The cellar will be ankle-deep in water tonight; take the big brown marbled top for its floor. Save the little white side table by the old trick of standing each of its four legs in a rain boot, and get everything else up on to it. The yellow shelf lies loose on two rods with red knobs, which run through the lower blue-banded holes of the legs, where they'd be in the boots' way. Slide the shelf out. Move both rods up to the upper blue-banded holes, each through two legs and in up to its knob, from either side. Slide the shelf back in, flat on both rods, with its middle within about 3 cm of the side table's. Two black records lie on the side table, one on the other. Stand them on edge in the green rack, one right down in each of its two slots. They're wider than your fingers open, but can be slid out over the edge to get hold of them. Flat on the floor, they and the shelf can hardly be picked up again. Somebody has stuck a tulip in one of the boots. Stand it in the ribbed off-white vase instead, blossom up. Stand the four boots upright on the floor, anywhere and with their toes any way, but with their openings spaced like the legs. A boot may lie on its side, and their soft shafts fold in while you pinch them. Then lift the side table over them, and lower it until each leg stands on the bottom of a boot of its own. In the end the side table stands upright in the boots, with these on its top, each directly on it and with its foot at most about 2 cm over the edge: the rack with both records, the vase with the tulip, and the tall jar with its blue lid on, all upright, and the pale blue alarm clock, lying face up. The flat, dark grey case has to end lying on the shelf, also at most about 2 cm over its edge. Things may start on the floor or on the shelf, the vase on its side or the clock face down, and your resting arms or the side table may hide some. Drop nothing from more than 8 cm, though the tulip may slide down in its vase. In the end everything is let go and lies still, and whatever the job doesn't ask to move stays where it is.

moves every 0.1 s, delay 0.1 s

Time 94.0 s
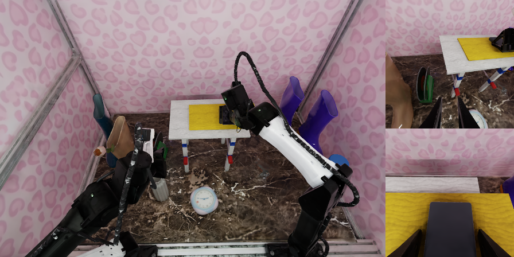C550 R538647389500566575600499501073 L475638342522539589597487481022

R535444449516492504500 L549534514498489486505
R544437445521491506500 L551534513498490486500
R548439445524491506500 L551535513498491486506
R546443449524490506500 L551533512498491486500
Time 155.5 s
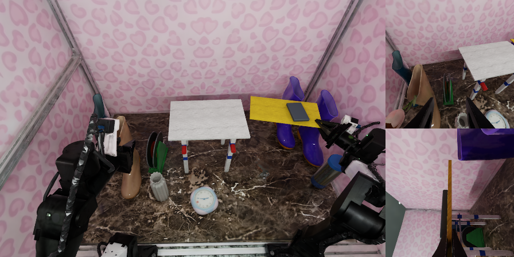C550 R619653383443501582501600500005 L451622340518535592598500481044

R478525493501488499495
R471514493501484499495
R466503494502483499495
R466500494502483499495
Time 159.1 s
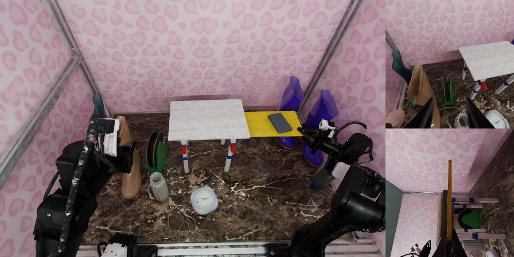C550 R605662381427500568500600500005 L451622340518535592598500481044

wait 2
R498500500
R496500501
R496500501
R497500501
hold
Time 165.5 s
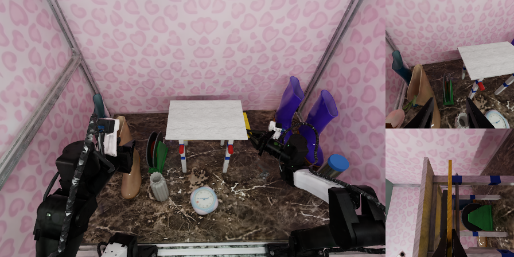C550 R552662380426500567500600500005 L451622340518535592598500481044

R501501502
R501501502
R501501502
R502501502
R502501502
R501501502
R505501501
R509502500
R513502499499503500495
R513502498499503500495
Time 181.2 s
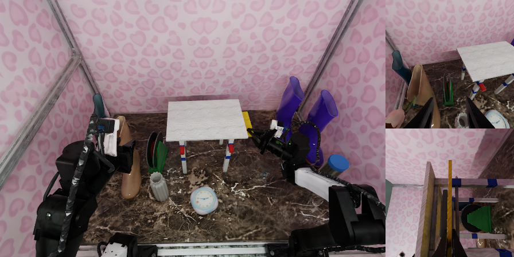C550 R554662381426500567501600500005 L451622340518535592598500481044

hold
R497499500
R495499500501501500495
R493499500
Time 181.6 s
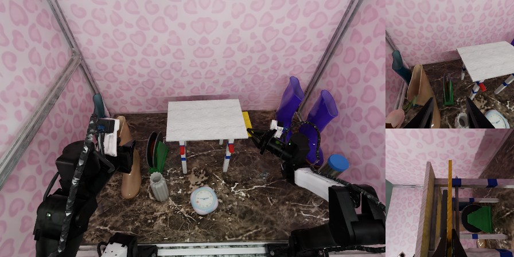C550 R554662381426500567500600500005 L451622340518535592598500481044

R492500499
R491500498
R490500498500498500495
R492499498
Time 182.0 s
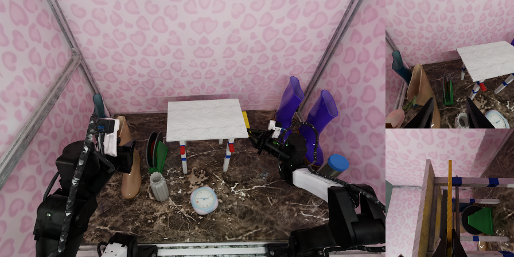C550 R552662381427500569500600500005 L451622340518535592598500481044

R494499498
R495499497500497500495
R495500497500497500495
R495500497500497499495
R495499497500497499495
R495499497500497500495
R495500497500497500495
R495500497500497500495
R496499498
R497499498
R497500498
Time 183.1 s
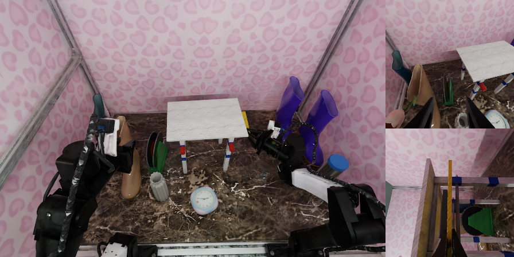C550 R551662381428500569500600500005 L451622340518535592598500481044

R497499498
R497500498
R497500498
R497500498
R497500498
R497499498
R498499499
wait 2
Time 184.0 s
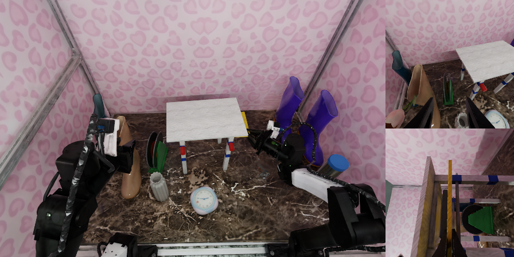C550 R551662381427500568500600500005 L451622340518535592598500481044

hold
R500500500500498499495
R500500500500497499495
R501500501500496499495
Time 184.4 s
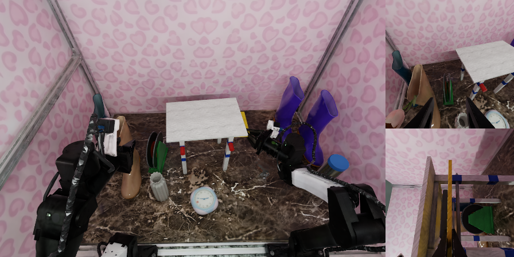C550 R550662381426500567500600500005 L451622340518535592598500481044

R503501502501496500495
R505502503
R506502504
R507502505
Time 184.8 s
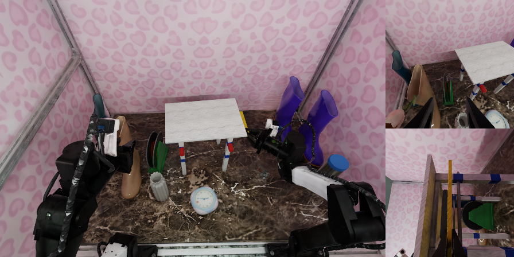C550 R550661380422500563500600500005 L451622340518535592598500481044

R508502506
R507502505
R507502505
R507502505
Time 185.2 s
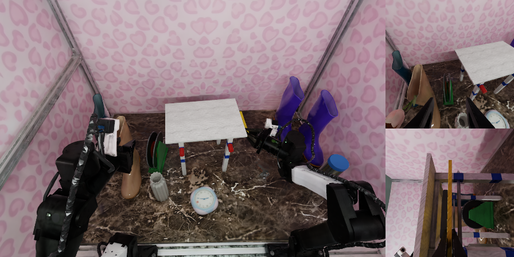C550 R549661381422500562500600501005 L451622340518535592598500481044

R506502504
R505502503
R505502503
R504502503
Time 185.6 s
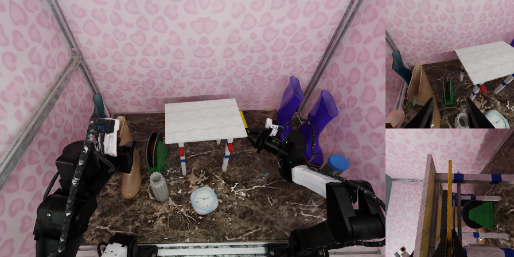C550 R550661381421499562500600501005 L451622340518535592598500481044

R503502503
R503502503
R503503503
R503502502
R502502502
R502502502
R502502502
R502502501
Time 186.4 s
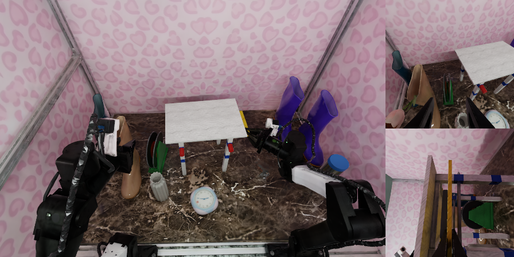C550 R550661381422499562500600502005 L451622340518535592598500481044

R501502501
hold
hold
hold
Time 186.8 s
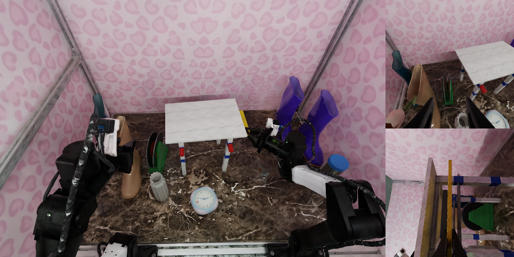C550 R551661382423499563500600502005 L451622340518535592598500481044

R500502499
R500502499
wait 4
R498500500
R496500500
R493500500
R492500499
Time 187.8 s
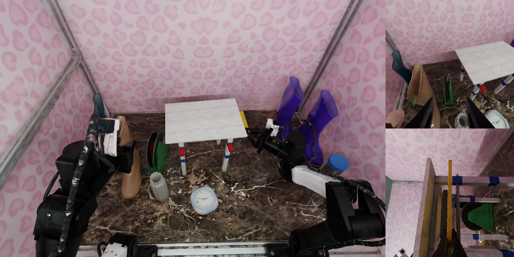C550 R551662382423499564500600501005 L451622340518535592598500481044

R491500499
R488500497
R490499497
R491499497
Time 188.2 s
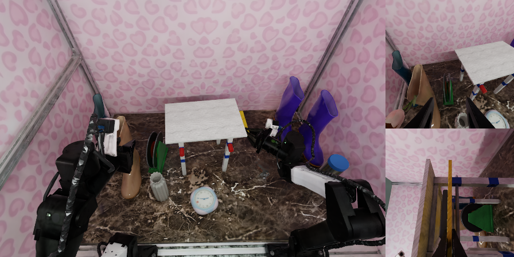C550 R550662382424500565500600501005 L451622340518535592598500481044

R492499497
R492499497
R492499497
R492499497
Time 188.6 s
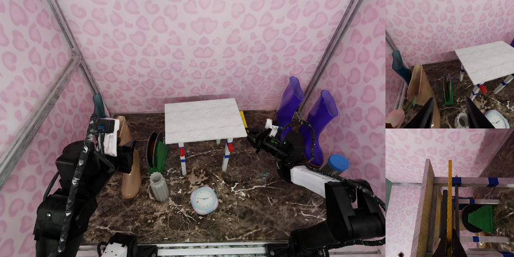C550 R550662382424500565500600501005 L451622340518535592598500481044

R493499497
R495499497
R496499497
R497499497
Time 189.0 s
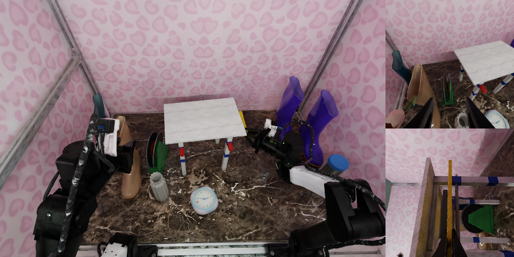C550 R549662382425500566500600501005 L451622340518535592598500481044

R497499497
R498499498
R498499498
R498499498
R498499498
R498499498
R498499498
R498499498
R498499498
R499499498
hold
